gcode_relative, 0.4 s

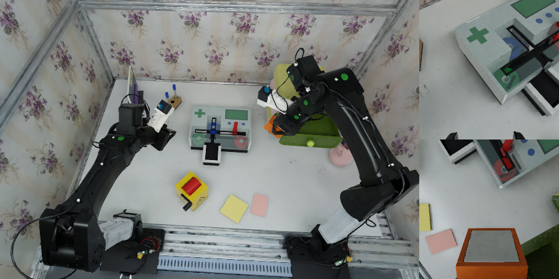R 291 -141 281, 19 27 -94, 84 -54 2, 34. L 323 208 191, 64 -46 -61, -58 -81 0, 40. Camera -157 49 885, 54 2 -84, 5 -100 1

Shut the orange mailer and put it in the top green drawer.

T1 G91 G1 X38.5 Y-56.3 Z-4.5 A2.7 B-1.3 C-6.0 S0.0
